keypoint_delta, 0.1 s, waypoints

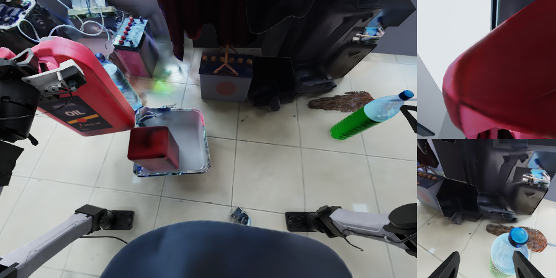R 585 407 265, -30 38 88, 95 0 33, 64. L -386 271 307, -14 3 99, -1 100 -3, 13. Camera 749, -1 93 37, 100 1 0

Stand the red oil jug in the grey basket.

R523517507511497508505499499 L530491520489474500488500497
